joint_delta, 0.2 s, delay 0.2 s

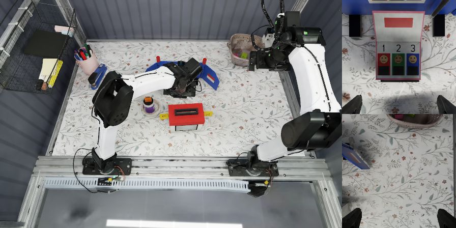R joints 0 84 94 -75 1 1, 327 -313 254, 42 -2 -91, -3 -100 0, 90. L joints -48 115 90 -46 -16 -42, 338 -3 78, 42 -4 -91, -8 -100 1, 90. Camera -196 23 840, 47 2 -88, 1 -100 -1

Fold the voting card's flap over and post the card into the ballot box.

R500500500500500500501 L506513485527499506501
